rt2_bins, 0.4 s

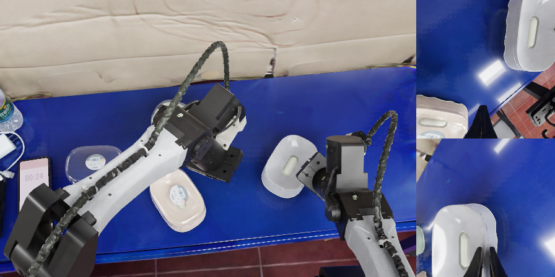R 253 -255 75, 56 2 -83, -58 -70 -41, 11. L 256 -73 111, -1 -37 -93, -54 -78 32, 0. Camera -27 -8 932, 40 -4 -92, -10 -100 0

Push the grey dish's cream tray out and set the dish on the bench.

0 125 101 128 130 128 166 255 120 81 129 125 136 165 255
